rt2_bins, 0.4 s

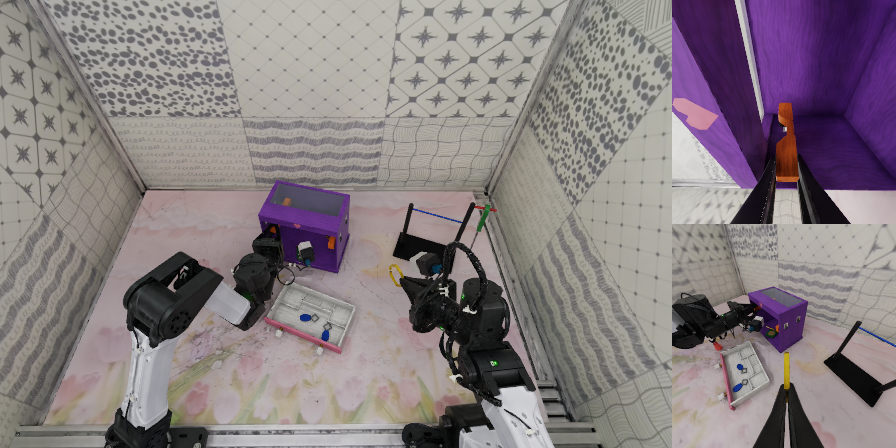R 254 -205 234, 78 52 -34, 56 -83 1, 4. L 472 97 135, 100 -9 2, 2 1 -100, 21. Camera -117 -56 884, 63 -1 -78, -1 -100 1

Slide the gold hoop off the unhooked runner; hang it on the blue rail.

0 128 129 129 129 127 130 255 128 128 128 128 128 128 255
